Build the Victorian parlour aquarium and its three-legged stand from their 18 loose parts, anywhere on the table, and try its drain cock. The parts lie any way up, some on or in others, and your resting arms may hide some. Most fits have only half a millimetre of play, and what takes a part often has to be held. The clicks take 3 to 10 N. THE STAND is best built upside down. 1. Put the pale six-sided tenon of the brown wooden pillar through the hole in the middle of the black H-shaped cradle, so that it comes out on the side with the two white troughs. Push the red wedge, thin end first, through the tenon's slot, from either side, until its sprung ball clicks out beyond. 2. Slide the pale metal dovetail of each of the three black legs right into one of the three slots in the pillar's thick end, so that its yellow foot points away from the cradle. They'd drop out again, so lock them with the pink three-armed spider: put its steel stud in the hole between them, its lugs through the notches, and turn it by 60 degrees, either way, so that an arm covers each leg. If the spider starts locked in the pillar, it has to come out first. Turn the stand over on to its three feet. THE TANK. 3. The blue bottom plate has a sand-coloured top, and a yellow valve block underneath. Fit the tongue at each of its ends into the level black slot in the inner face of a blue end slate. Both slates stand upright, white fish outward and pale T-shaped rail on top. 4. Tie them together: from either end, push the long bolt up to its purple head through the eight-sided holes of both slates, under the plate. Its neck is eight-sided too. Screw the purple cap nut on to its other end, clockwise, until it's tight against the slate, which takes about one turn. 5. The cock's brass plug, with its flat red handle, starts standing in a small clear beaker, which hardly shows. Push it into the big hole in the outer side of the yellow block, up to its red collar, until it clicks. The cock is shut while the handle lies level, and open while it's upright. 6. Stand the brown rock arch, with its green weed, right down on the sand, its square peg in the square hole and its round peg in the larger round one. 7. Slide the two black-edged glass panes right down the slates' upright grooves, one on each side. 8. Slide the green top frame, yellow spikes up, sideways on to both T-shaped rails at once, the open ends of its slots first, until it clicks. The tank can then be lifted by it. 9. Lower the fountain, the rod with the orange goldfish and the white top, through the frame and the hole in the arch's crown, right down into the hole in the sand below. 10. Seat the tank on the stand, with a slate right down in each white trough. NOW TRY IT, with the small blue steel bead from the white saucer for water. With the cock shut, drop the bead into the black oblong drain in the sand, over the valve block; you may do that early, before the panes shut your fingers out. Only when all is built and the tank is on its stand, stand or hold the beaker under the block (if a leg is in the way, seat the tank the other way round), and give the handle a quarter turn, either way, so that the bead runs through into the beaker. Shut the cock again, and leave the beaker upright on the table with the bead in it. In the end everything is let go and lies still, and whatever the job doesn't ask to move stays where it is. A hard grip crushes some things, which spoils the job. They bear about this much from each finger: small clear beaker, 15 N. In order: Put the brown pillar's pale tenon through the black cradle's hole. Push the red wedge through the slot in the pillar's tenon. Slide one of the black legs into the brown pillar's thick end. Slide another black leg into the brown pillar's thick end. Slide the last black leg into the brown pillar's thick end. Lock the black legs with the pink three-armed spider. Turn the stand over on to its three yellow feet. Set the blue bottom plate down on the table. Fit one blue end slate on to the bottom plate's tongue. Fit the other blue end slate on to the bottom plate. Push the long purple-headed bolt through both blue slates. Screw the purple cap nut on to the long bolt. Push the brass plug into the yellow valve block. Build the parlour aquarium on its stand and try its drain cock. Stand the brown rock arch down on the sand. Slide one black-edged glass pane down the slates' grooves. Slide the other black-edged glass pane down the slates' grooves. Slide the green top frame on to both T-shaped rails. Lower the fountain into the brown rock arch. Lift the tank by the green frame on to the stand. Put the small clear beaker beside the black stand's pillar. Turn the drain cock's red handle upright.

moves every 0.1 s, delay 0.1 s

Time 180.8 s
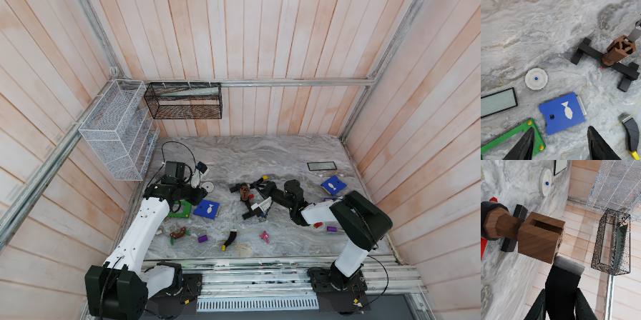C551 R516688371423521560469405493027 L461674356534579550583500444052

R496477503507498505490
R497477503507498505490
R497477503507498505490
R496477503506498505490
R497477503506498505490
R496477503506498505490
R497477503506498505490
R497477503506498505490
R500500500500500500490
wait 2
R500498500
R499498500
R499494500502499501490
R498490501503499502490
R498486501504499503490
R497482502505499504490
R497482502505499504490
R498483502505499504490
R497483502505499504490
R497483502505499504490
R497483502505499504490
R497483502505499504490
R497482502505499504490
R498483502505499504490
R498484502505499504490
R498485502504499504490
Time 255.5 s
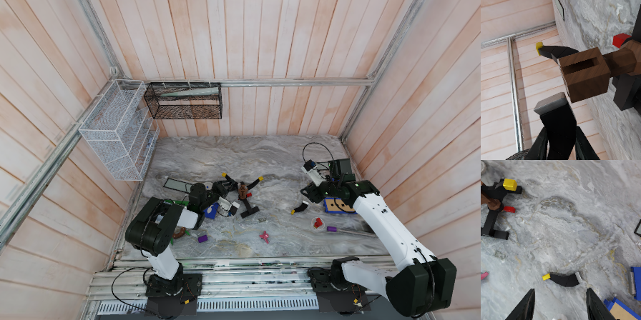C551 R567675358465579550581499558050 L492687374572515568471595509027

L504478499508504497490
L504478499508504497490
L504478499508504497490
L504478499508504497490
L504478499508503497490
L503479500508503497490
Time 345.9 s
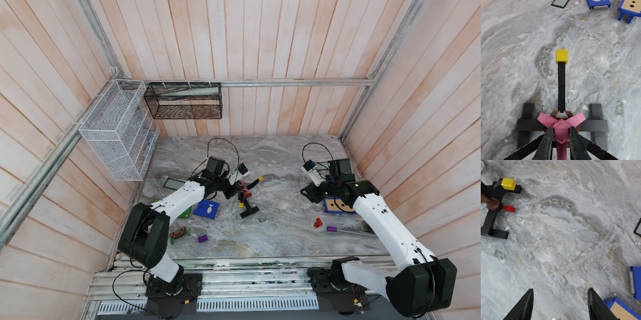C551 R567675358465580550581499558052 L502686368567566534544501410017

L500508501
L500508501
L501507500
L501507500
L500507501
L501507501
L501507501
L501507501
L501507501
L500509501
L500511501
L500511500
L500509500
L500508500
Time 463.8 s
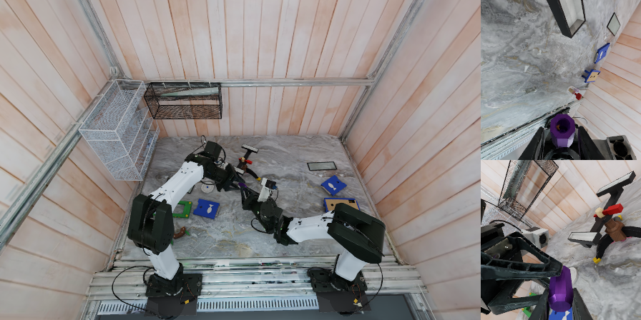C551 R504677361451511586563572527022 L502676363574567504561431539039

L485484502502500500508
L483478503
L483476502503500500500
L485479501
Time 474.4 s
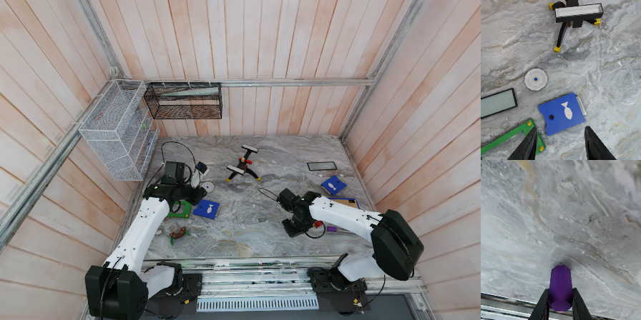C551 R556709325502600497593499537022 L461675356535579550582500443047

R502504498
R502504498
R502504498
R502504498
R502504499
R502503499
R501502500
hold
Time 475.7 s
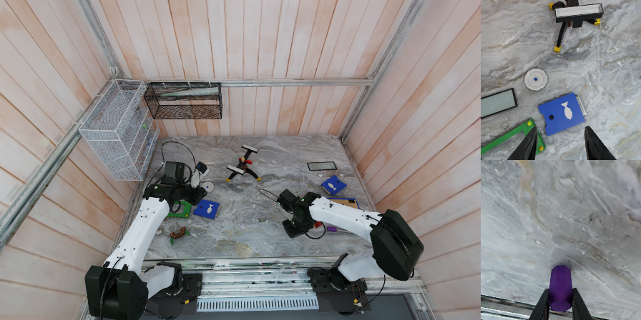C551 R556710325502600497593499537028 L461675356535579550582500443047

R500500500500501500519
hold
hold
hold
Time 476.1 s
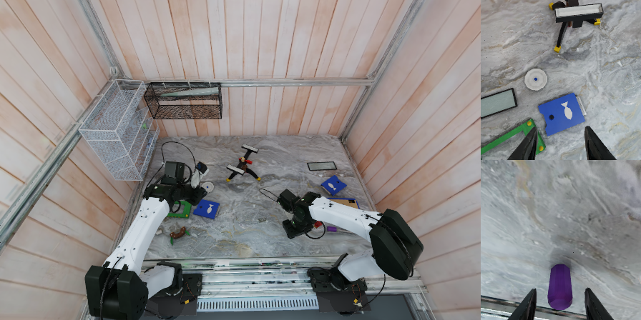C551 R556711325502600496593499536047 L461675356535579550582500443047

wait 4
R500493500
R500486500
R499474501
R498463503
R503460504501506501500
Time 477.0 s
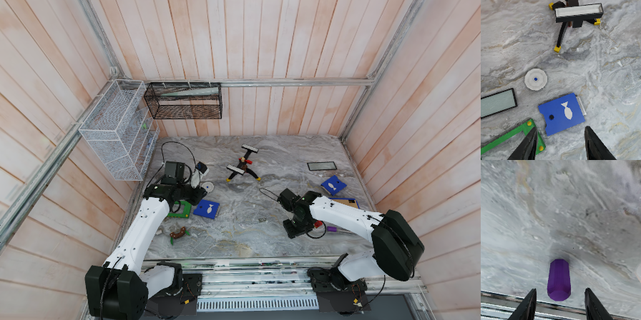C551 R556706325502600496593499536047 L461675356535579550582500443047

R510464501500513500500
R519473498499520499500
R522479498498524499500
R521481499499526499500
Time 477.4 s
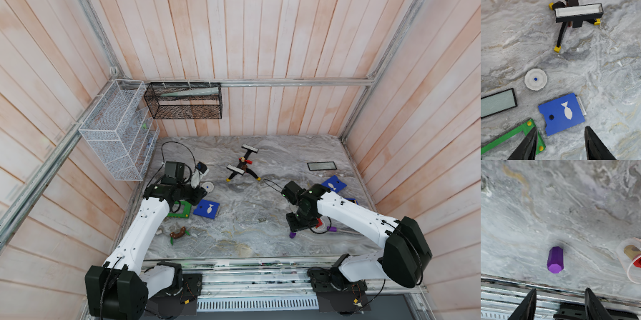C551 R559698326501600497597499524047 L461675356535579550582500443047

R519482501500527500500
R518481502501527500500
R518481503501528500500
R518482503501528500500
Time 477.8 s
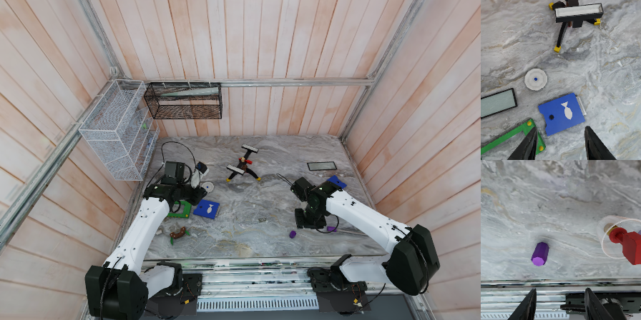C551 R566694326501600496600499493047 L461675356535579550582500443047

R519483503501528500500
R519485502501527500500
R519485502501527501500
R518487503501527501500
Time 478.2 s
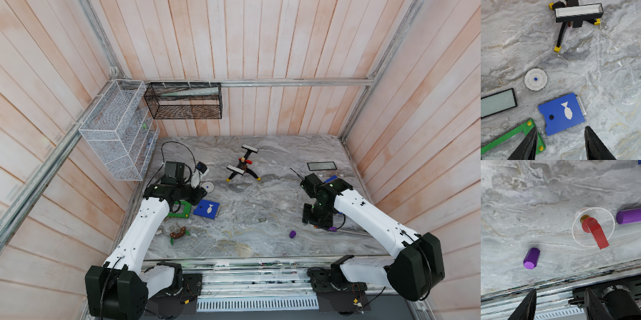C551 R571692327500600496595498469047 L461675356535579550582500443047

R518488503501527501500
R518491503501527500500
R518492503502527500500
R518494503502527500500
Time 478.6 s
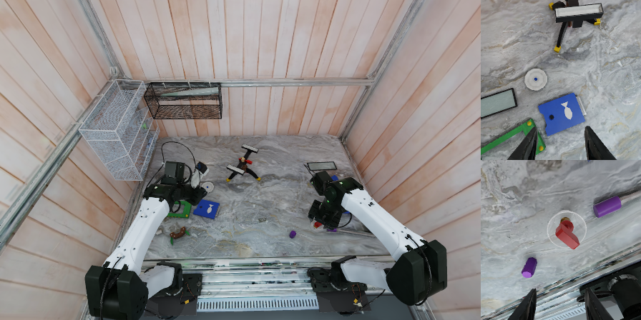C551 R577690327499600496583498444047 L461675356535579550582500443047

R518496503502527500500
R519500502501527500500
R519503501500527500500
R519506501500527500500
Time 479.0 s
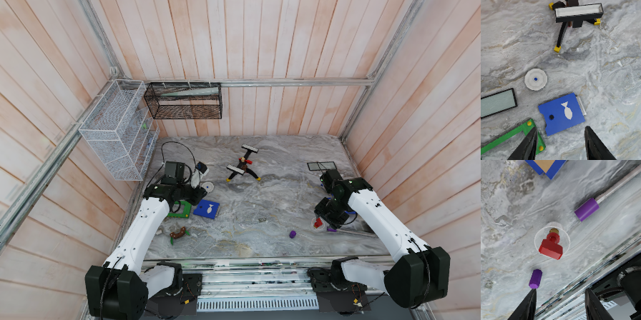C551 R583690328499600498564499423047 L461675356535579550582500443047

R518507503501527500500
R518509504502527500500
R518510504502527500500
R519510504502527500500
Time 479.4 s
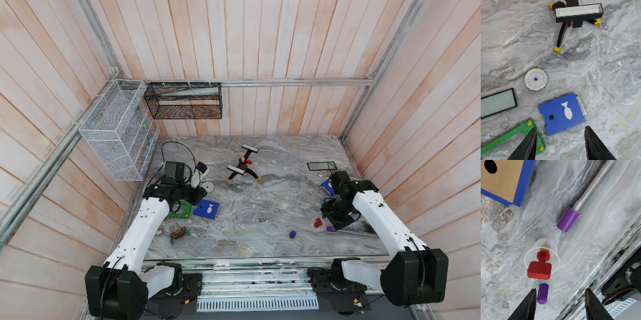C551 R589693328498600497537498407047 L461675356535579550582500443047

R519510505502527500500
R519511506503527500500
R518512505502527500500
R517514505502526500500
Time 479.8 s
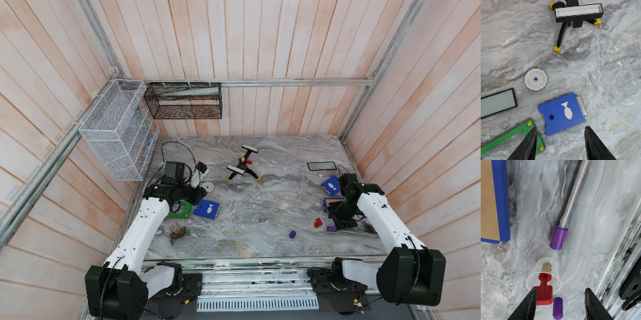C551 R595696329498600499513499401047 L461675356535579550582500443047

R516514505501524500500
R512513505501519500500
R508512505501512500500
R505511504501507500500
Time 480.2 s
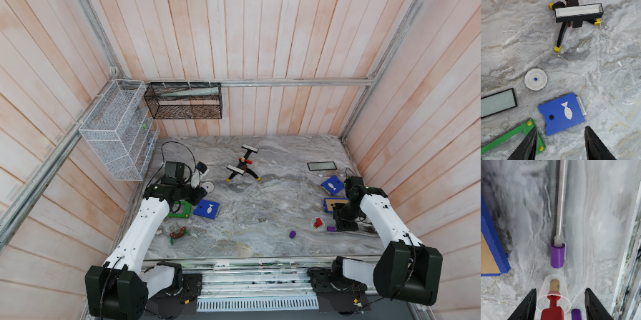C551 R599701330498600501490500401047 L461675356535579550582500443047

R503511503500504500500
R503511502500503500500
R503511502
R503511502500502500500
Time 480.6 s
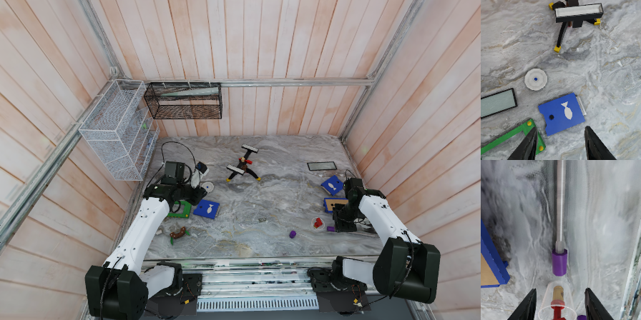C551 R600704330498600501487501401047 L461675356535579550582500443047

R503509502
R502506501
R502503501
R502502500
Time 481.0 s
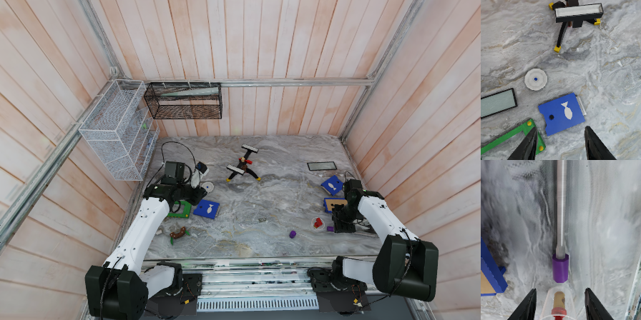C551 R600706331497600502486501401047 L461675356535579550582500443047

R502502500
R502502499
R502502499
R502502498
R501502498
R501502498
R501501499
R501501499
R501501499
R501501499
R501508499
R501515499
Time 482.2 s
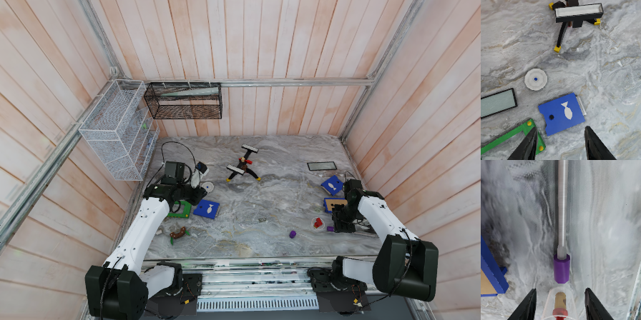C551 R600706331498600502486501401047 L461675356535579550582500443047

R501519499499501500500
R502517501
R502513504
R502508505
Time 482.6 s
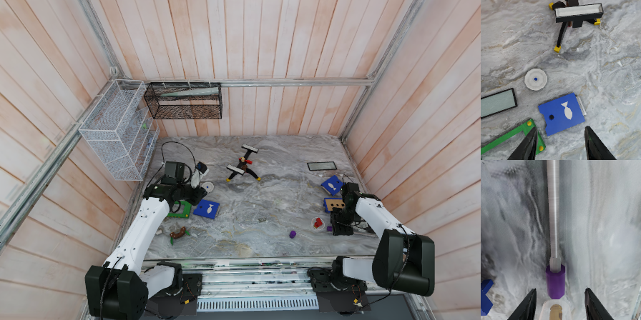C551 R600712330497600500485499401047 L461675356535579550582500443047

R502508504
R502508503
R501510501
R501510501
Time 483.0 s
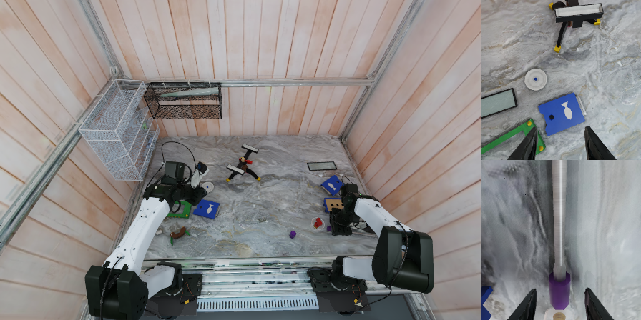C551 R600714330497600500485500401047 L461675356535579550582500443047

R501508501
R501505502
R501503502
R501502501
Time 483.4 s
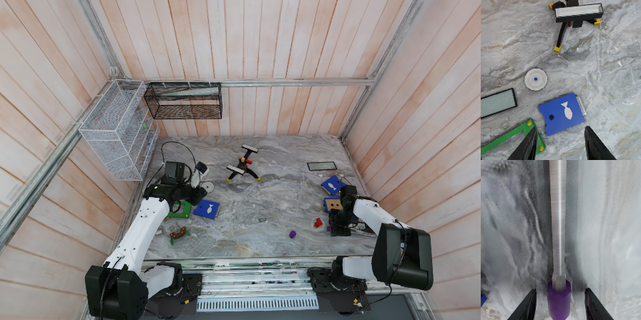C551 R600716331497600501485501401047 L461675356535579550582500443047

hold
hold
hold
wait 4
R501500500500501500461
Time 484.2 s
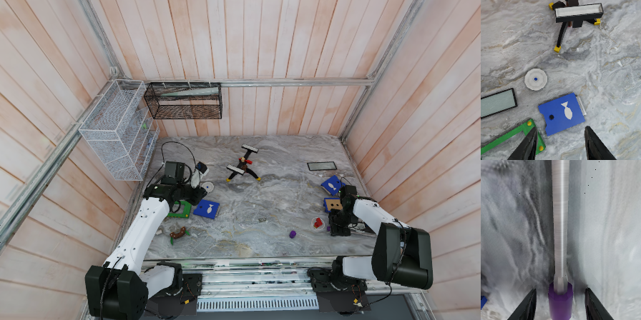C551 R600716331497600501485500401047 L461675356535579550582500443047

R501500500500501500461
R500500500500500500479
R500500499500500500489
R500499500500500500489
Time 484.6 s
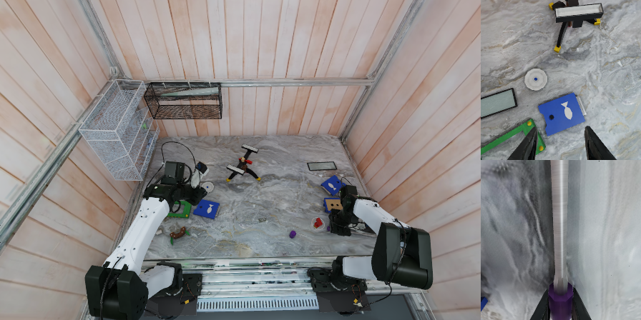C551 R600716331497600501484500401020 L461675356535579550582500443047

R500499500500500500489
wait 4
R500491499
R500483500
R500475500
R500468503
R500466503
R500467500
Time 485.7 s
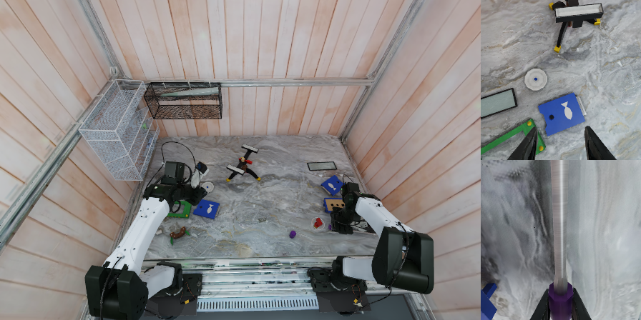C551 R600710331497600501484501401020 L461675356535579550582500443047

R499466498
R499464498
R498459498
R497455498500499500490
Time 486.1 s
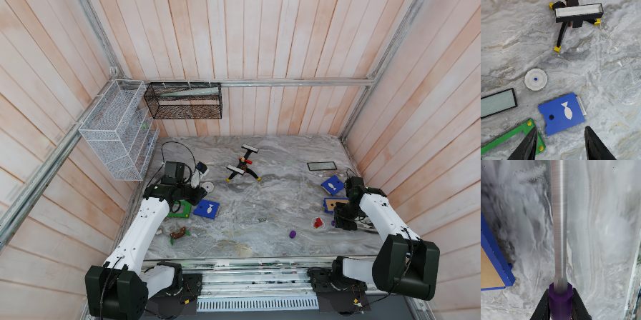C551 R600700332497600501484501401020 L461675356535579550582500443047

R486460500500493500490
R475467502499487500490
R465479502498482500490
R462487503499481500490
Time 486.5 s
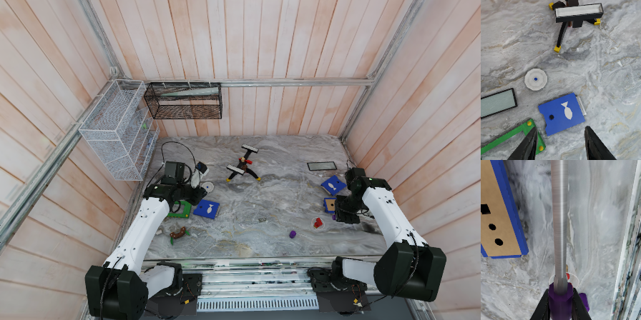C551 R595690333497600501495501400020 L461675356535579550582500443047

R462494502499482500490
R462496503500482500490
R462495503501482500490
R461494502501482500490
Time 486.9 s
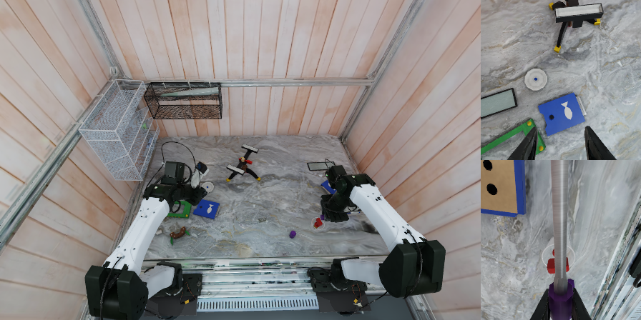C551 R582690333497600498517499401020 L461675356535579550582500443047

R460494500502482500490
R460494498502481500490
R460495496502481500490
R460496496502482500490
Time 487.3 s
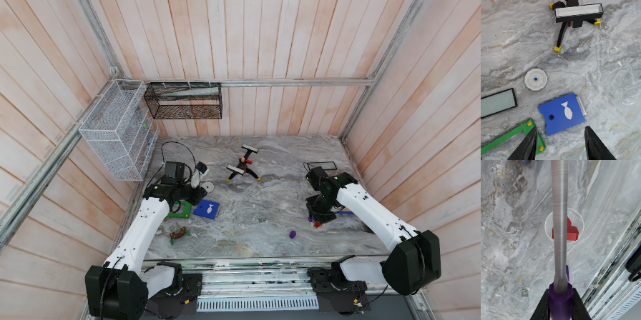C551 R570689331498600497538498408020 L461675356535579550582500443047

R460497497502482500490
R460498499503482501490
R460500502503482501490
R460501503503481501490
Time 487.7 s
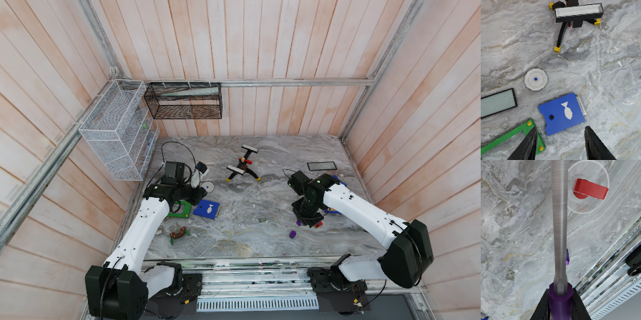C551 R558691328499600495556497417020 L461675356535579550582500443047

R459503506503480502490
R458505507504479502490
R457507508504479502490
R455509507503478502490
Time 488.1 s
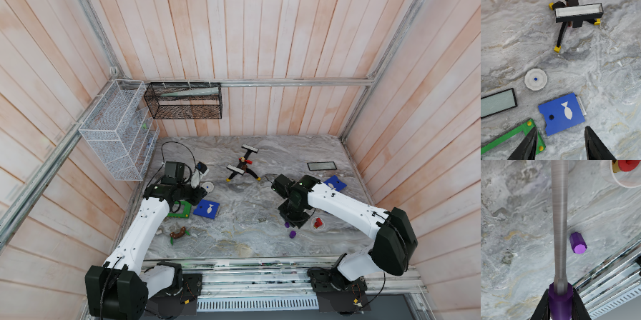C551 R548693329500600494569496427020 L461675356535579550582500443047

R454511507503478503490
R454512505503477503490
R454513501504477503490
R453514499503476503490
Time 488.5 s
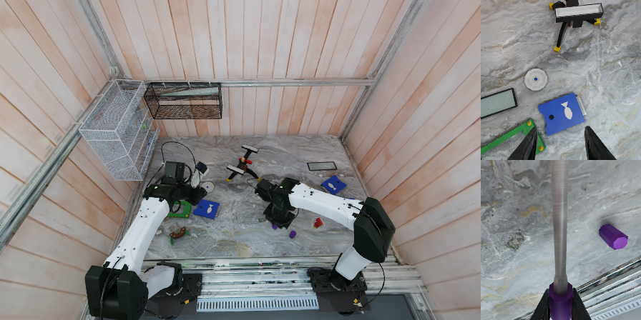C551 R534700329502600494584495446020 L461675356535579550582500443047

R455515497503478503490
R459513497503480503490
R465511497503483503490
R475504499503488504490
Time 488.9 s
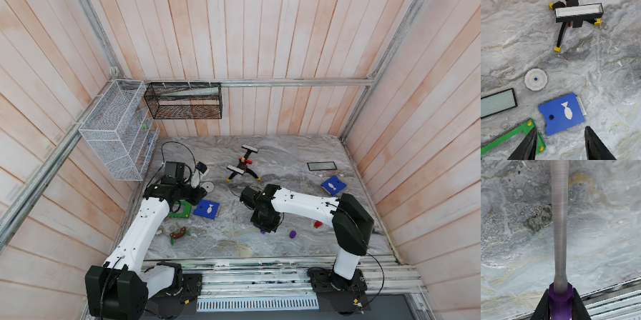C551 R523706327502600494593495463020 L461675356535579550582500443047

R478503500503490503490
R480502499503491503490
R479503497502490502490
R481504497502491502490
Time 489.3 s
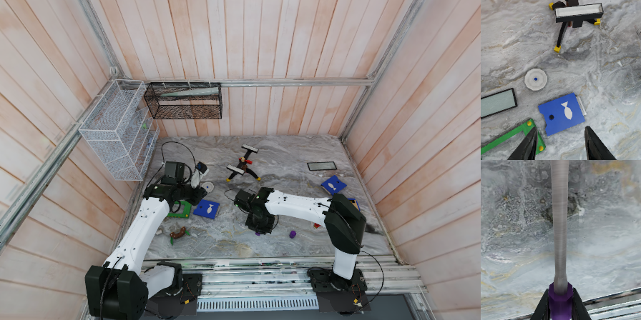C551 R519708326502600495595497469020 L461675356535579550582500443047

R483502498502492502490
R484501499502493502490
R484501498502493502490
R483501498502493503490
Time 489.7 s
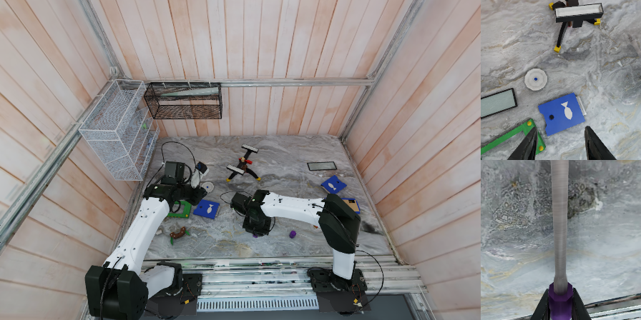C551 R516710325502600495596497474020 L461675356535579550582500443047

R485501498502493502490
R487499499502495502490
R489498500502496502490
R491497501502496502490
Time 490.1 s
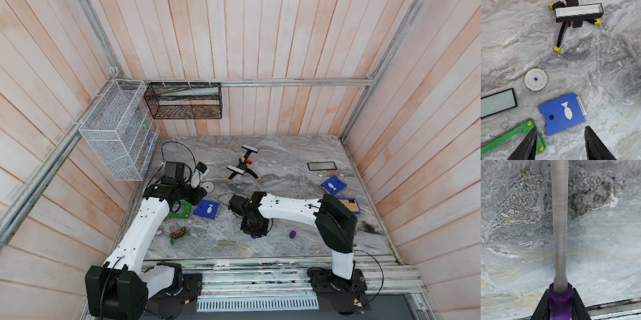C551 R515711324502600495597497476020 L461675356535579550582500443047

R491497501502496502490
R491497501502497502490
R491497501502497502490
R491497501502497502490
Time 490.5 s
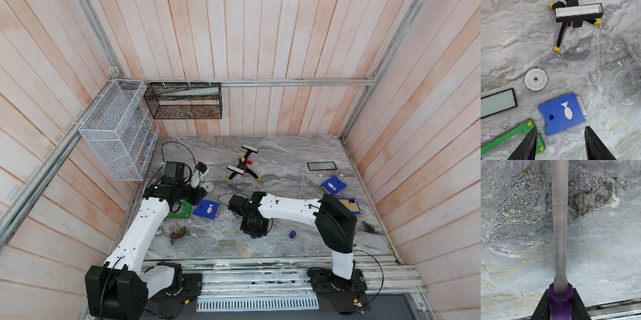C551 R514711324501600495597497477020 L461675356535579550582500443047

R492497500502497502490
R492497500502497502490
R492497500502497502490
R492497500502497502490
R492497500502497502490
R493497500502497502490
R494497501502498501490
R494497501
R495497501
R495497501
R495497501
R495497501
R495497501
R495497501
R495497501
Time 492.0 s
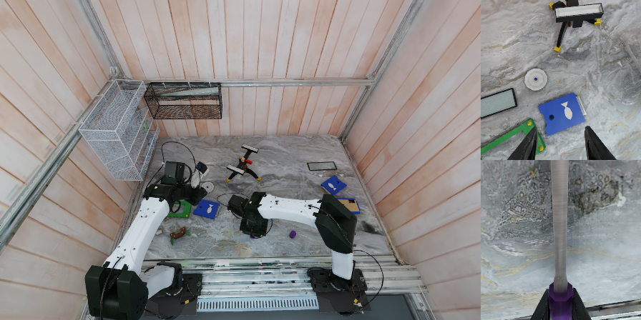C551 R513710324501600496597498478020 L461675356535579550582500443047

R496498501
hold
hold
R502501500
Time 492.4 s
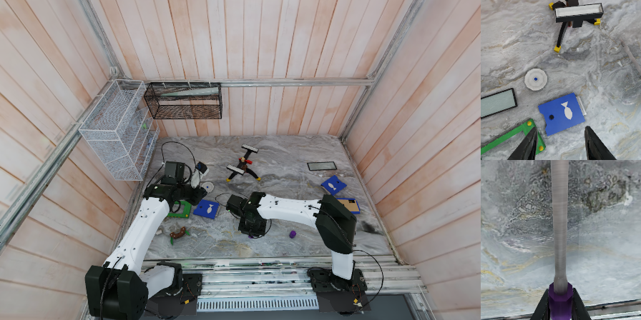C551 R512710324500600497598499479020 L461675356535579550582500443047

R501501500
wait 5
R501505500
R501509500
R501512500
R501511500
R503512499
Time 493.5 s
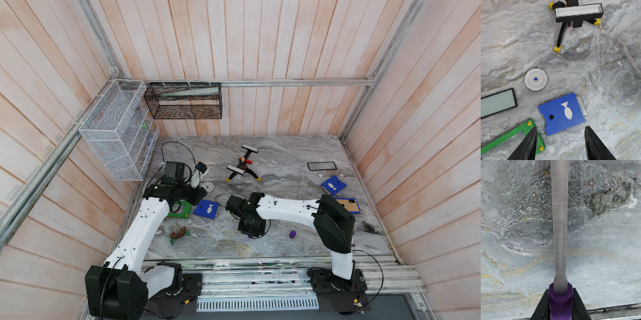C551 R512712325500600497598499479020 L461675356535579550582500443047

R502511499500500501490
R503513499
R502513500
R501510500
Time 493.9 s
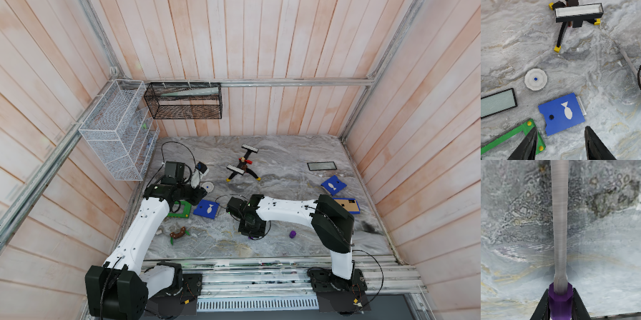C551 R512714324500600497598500479020 L461675356535579550582500443047

R501507500
R503505500
R503505499
R504505499
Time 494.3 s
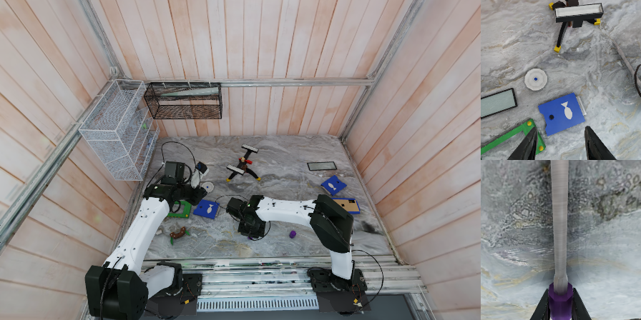C551 R512715325499600498598501480020 L461675356535579550582500443047

R504505499
R504505499
R504504499
R504504499
R503503499
R503503499
